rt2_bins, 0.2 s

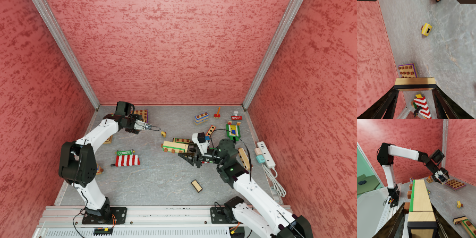R 201 -60 285, 22 98 -3, 96 -22 -17, 42. L 453 181 137, 52 -30 -80, -79 20 -59, 63. Camera -122 -36 893, 63 -1 -77, -1 -100 1

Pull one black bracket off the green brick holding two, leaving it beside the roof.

0 128 128 128 128 128 128 175 129 141 117 152 143 135 119
